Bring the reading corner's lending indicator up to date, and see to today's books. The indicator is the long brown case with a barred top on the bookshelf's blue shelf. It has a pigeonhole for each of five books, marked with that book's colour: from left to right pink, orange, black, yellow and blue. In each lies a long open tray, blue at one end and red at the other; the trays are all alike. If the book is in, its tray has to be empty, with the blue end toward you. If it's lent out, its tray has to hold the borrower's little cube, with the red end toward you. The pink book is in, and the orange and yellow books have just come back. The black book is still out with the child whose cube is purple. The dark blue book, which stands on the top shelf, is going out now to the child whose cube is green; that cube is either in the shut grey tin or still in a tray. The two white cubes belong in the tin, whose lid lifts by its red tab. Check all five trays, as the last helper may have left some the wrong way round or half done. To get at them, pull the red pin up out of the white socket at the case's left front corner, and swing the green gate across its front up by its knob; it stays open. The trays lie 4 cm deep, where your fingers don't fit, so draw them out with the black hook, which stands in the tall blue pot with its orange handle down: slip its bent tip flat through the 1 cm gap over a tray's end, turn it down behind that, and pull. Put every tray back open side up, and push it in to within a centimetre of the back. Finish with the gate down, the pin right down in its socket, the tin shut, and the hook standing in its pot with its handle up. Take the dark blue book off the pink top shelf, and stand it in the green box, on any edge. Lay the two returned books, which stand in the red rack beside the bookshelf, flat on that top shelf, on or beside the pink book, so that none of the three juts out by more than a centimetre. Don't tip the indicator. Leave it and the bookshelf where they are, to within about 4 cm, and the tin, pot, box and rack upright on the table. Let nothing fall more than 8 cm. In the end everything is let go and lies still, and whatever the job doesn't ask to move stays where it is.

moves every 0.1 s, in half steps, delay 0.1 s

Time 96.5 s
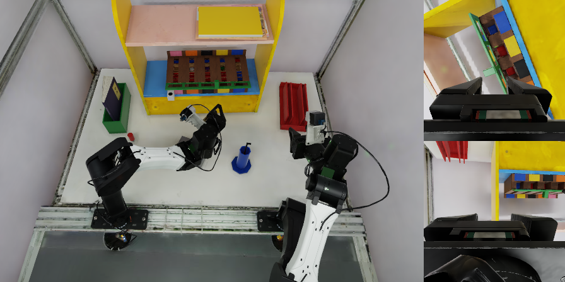C561 R572664351484528595401496484050 L500684387524504597460591507036

L532486456533542530500
L532488454533544530500
L532492452534544532500
L532492452536544532500
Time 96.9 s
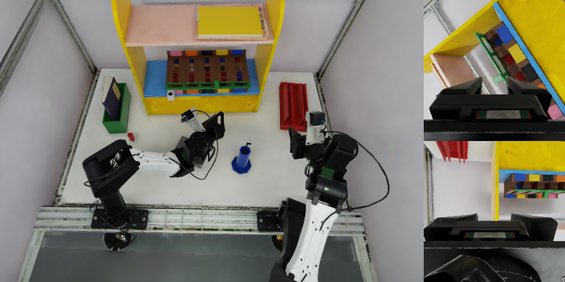C561 R572664351484528595401496484050 L502685383538499592449583522036

L532494450536544532500
L530496451536544532500
L530496449534544532500
L528496451536544532500
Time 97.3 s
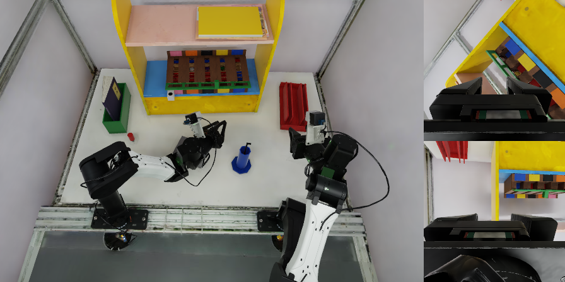C561 R572664351484528595401496484050 L504686376555497583442570541036

L524496453536542532500
L522502453534542532500
L522504453534542532500
L522506451534542534500
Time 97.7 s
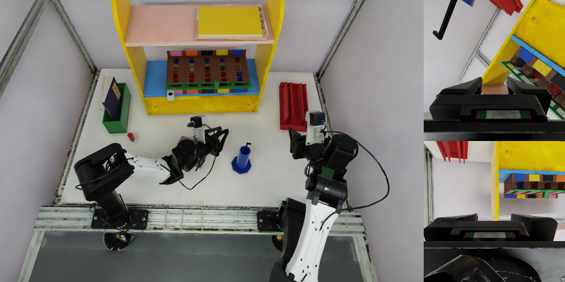C561 R572664351484528595401496484050 L508687369572497570441552562036

L520514451534542536500
L518522451532542539500
L518526451530542539500
L518528449530542539500
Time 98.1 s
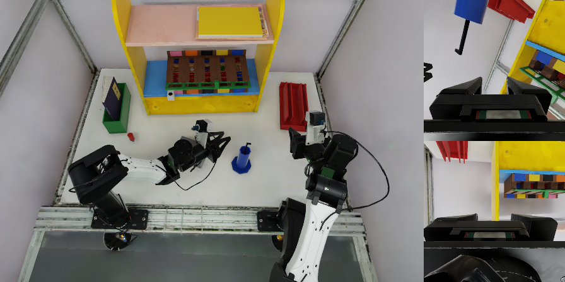C561 R572664351484528595401496484050 L510687363583501556447534578036

L516530447530542539500
L520532451530542539500
L522534455528540537500
L519528467521532529500
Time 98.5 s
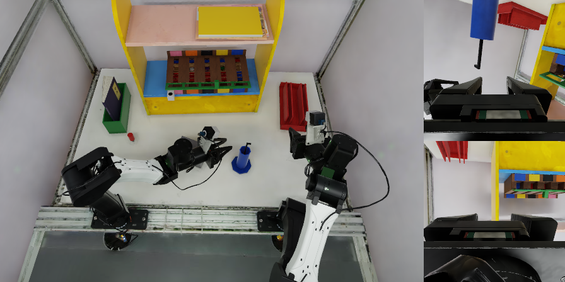C561 R572664351484528595401496484050 L513690356590511542457515589036

L525512483515524517500
L532496495512516507500
L536488500510514502500
L534498500508512502500
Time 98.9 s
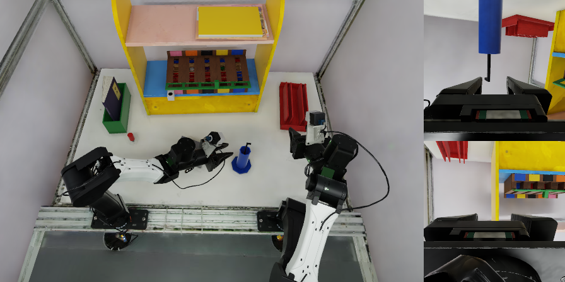C561 R572664351484528595401496484050 L515693354592517535463506593036

L532508501504510502500
L532510499504510502500
L534504500504510502500
L532500499506510500500
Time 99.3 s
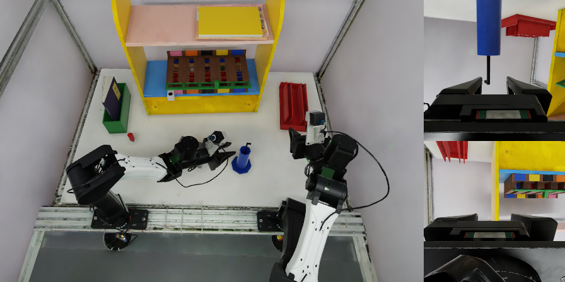C561 R572664351484528595401496484050 L518694355592518534464504593036

L526498499504510500500
L520500497504508500500
L518498497504508500500
L518498497504508498500
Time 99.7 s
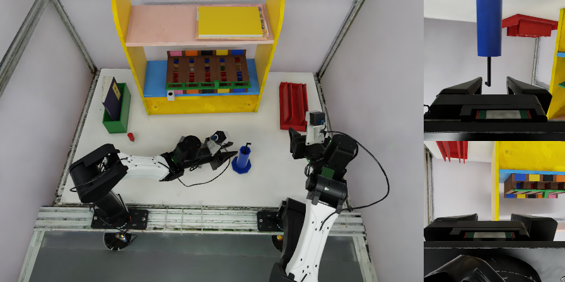C561 R572664351484528595401496484050 L519694355592519534465504593036

L518498497504508498500
L518498497504508498500
L518498497504508498500
L518498497504508498500
L516494497504508498500
L512488495504506496500
L506488498502504496500
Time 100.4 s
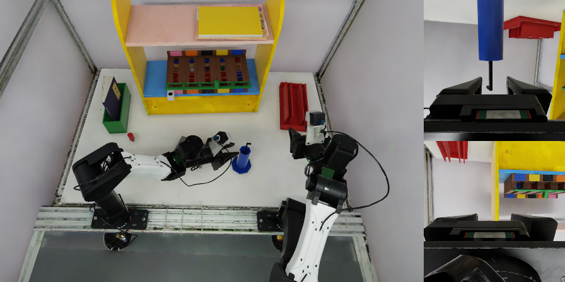C561 R572664351484528595401496484050 L521695355593519532467503594036

L504492498
L504494498
L504494500
L502494500
L502494500
L502494500
L502494500
L502494500
L502494500
L502494500
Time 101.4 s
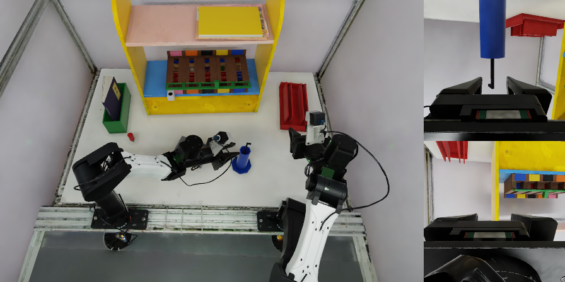C561 R572664351484528595401496484050 L521695355593518531468503595036

L502496500
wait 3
L518500505
L531504511
L539506512
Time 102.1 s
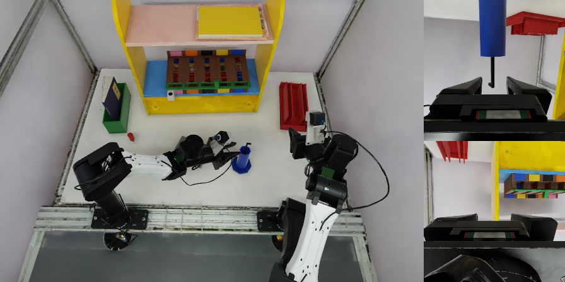C561 R572664351484528595401496484050 L523694355594517531468503595036

L525508511
L518508509
L516506509
L518508509
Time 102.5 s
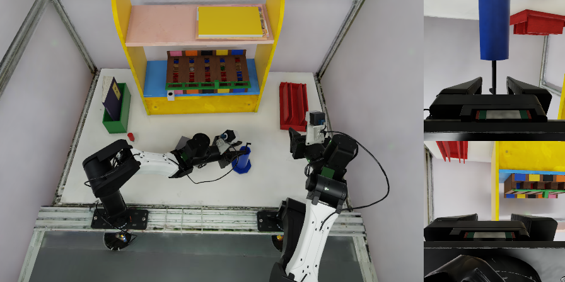C561 R572664351484528595401496484050 L527694356594517529470503595036

L516508509
L515508511
L515506511
L513506511
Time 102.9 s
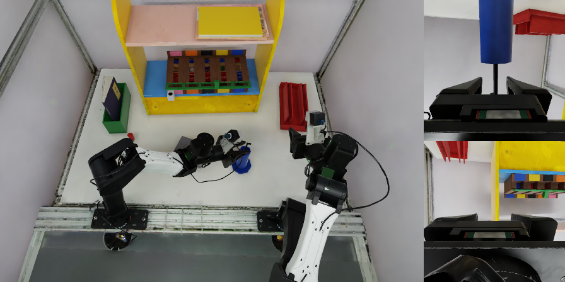C561 R572664351484528595401496484050 L531695357594517529471503596036

L506508508
L500508508
L498508506
L498508506
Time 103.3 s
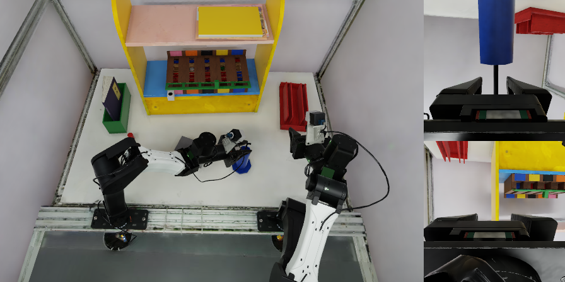C561 R572664351484528595401496484050 L532695357594517528471502596036

L498508506
L498508506
L498508508
L498508506
L498506506
L498502504
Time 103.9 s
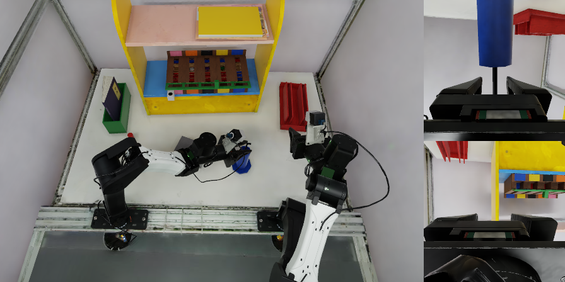C561 R572664351484528595401496484050 L532696357594517529470502595036

L498502504
L498502502
L498502502
L498502502
L498502502
L498502502
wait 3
R492502498506496492500 L498502500500500500494
R484502499513490483500 L500502500500500500494
